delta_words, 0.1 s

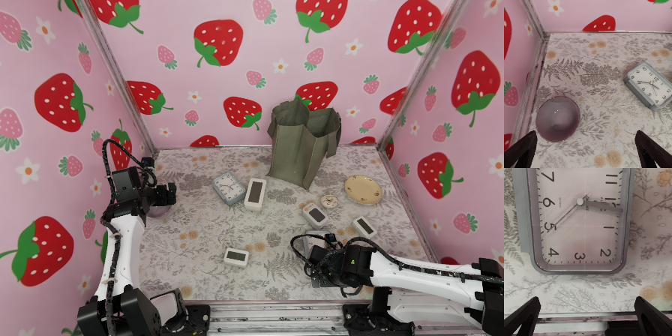R 231 819 242, 4 97 26, 100 -5 2, 95. L -322 656 472, 0 65 76, 100 0 0, 95. Camera 886, -2 76 65, 100 2 0

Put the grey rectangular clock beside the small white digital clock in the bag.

R left 9 down 18 away 8 cw 1 tipleft 2 open 1 L tipaway 0
